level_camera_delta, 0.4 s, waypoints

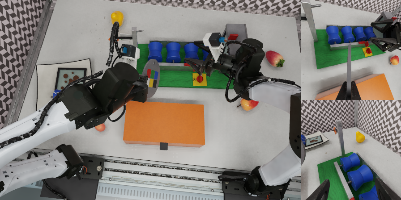R 152 644 405, -85 20 49, 50 -1 87, 70. L -12 586 277, 46 61 64, 89 -35 -31, 5. Camera 799, 1 94 33, 100 -1 0

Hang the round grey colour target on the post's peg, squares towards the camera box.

R500500500500500500501 L521464548546469511495
